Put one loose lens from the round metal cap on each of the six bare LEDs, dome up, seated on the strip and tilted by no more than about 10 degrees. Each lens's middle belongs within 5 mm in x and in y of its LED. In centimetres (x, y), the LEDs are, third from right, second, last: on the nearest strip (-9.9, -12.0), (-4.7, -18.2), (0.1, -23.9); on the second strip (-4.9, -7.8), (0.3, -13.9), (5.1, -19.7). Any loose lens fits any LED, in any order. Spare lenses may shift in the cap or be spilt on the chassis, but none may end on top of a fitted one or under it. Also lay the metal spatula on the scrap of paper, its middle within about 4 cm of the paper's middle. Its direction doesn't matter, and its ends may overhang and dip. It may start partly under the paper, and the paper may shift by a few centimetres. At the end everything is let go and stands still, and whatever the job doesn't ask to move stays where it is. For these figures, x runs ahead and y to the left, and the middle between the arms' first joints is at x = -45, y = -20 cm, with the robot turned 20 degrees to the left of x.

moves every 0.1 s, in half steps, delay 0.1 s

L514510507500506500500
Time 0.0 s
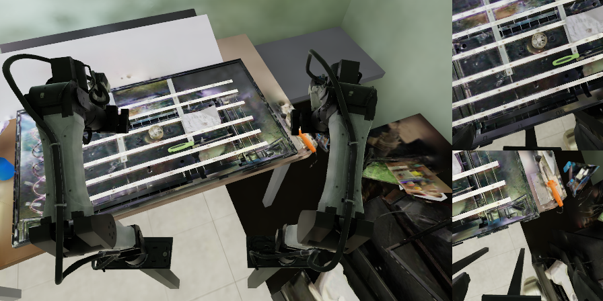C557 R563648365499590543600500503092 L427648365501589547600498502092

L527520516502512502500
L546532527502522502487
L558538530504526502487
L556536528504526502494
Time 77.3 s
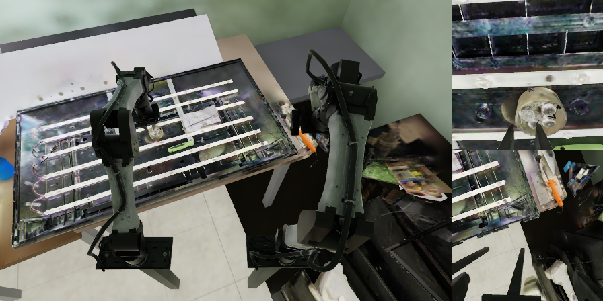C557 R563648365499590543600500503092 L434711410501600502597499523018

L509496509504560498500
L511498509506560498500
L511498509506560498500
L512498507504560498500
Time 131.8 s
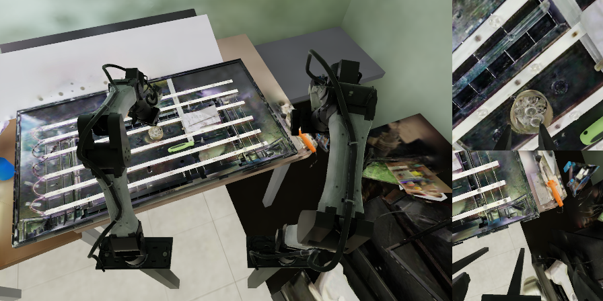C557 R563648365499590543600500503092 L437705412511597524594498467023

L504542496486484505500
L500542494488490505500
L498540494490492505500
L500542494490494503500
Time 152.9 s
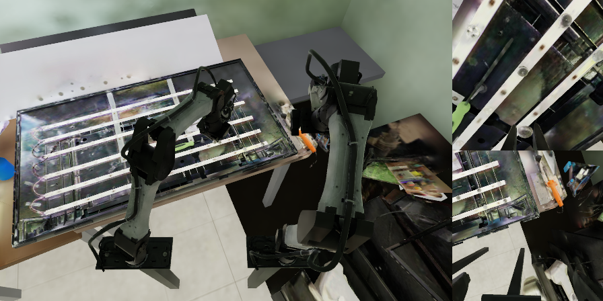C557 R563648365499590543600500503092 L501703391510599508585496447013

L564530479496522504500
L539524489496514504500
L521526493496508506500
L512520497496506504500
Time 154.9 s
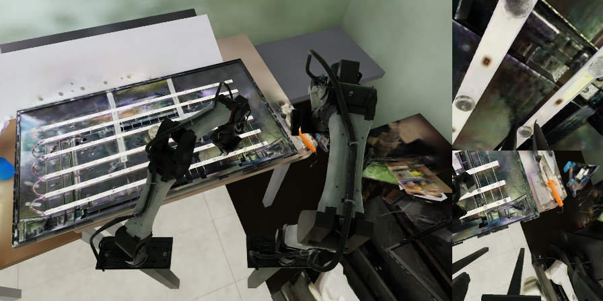C557 R563648365499590543600500503092 L507718387502600497581497441013

L512496499
L510496501
L508496501
L506496502
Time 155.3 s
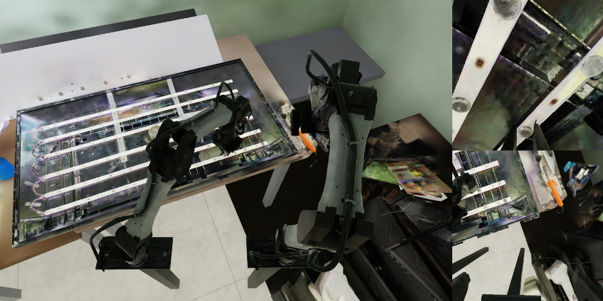C557 R563648365499590543600500503092 L508718387502600497579497439013

L502496504
L502498504
hold
hold
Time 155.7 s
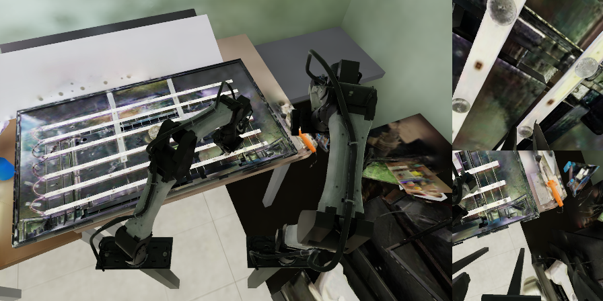C557 R563648365499590543600500503092 L508717387502600498579497439013

hold
hold
L498500500500500500514
L498500500500500500514
L498500500500500500509
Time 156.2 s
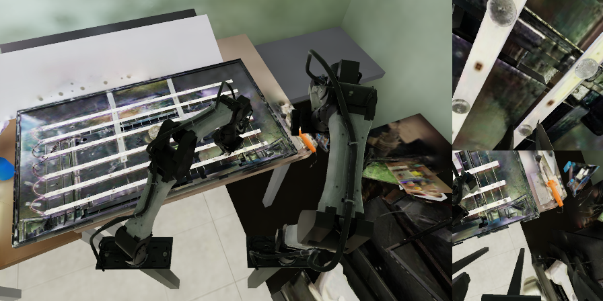C557 R563648365499590543600500503092 L508718387502600498579497439026

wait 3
L500492500
L500484500502500498500
L502472504506500496500
L504462504506500494500
L504448506511500493500
L506434506513500491500
L504414504523498484500
L502396502534498476500
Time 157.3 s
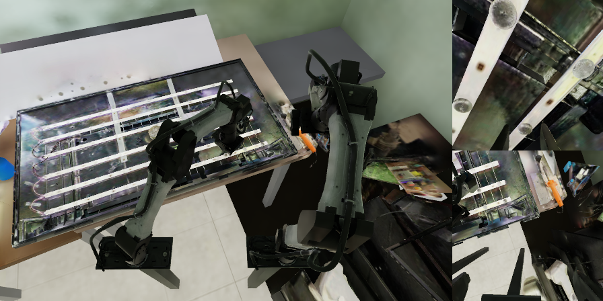C557 R563648365499590543600500503092 L509715388505600501579497439027

L493386491538496473500
L487386485538496473500
L484396479538494475500
L484406477536494477500
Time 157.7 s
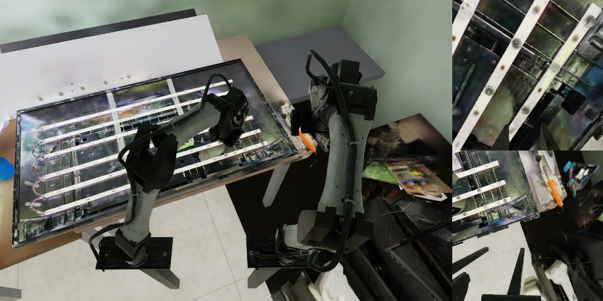C557 R563648365499590543600500503092 L510699389523594524578497438027

L484420477530494480500
L486430479525494482500
L487456483515494489500
L487474485508494497500
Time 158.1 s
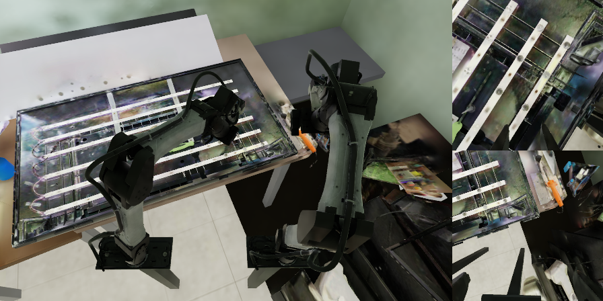C557 R563648365499590543600500503092 L509689388532587538579498438027

L491486487504496498500
L493488487
L493484487
L493482489
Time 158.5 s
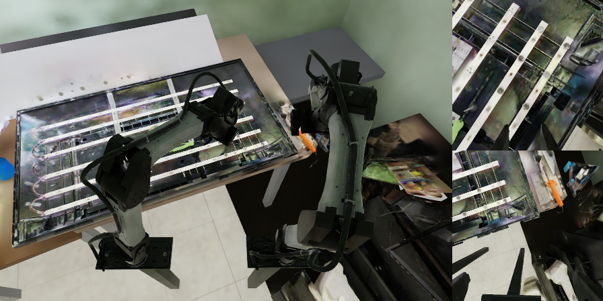C557 R563648365499590543600500503092 L508689387532587539579499439027

L495482492
L496488496
L498498498
hold
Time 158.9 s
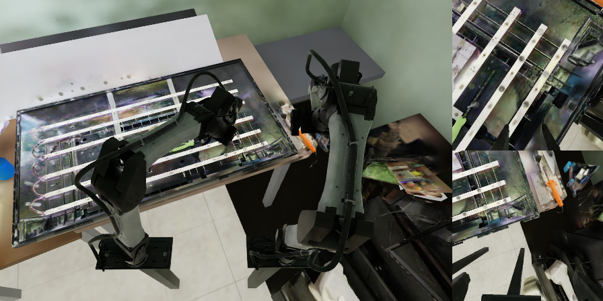C557 R563648365499590543600500503092 L508687386532586541580499440027

hold
hold
hold
hold
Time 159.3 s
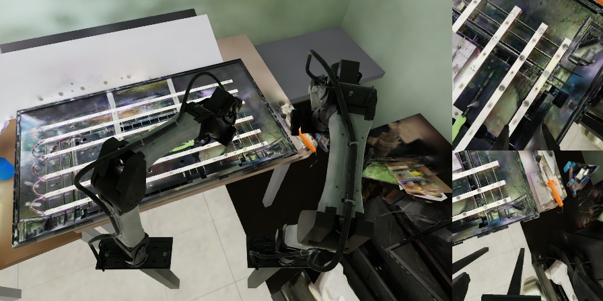C557 R563648365499590543600500503092 L508687386532586541580499440027

hold
hold
hold
hold
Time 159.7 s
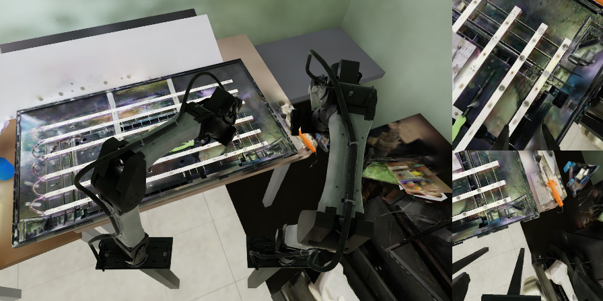C557 R563648365499590543600500503092 L508687386532586541580499440027

hold
hold
hold
hold
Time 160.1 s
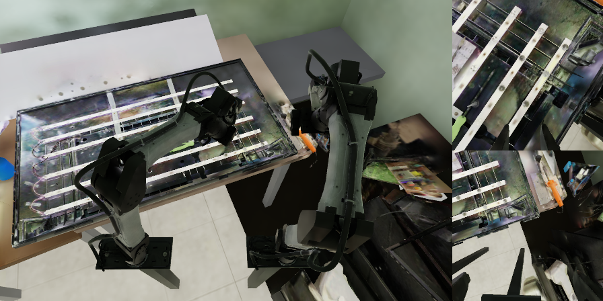C557 R563648365499590543600500503092 L508687386532586541580499440027

done
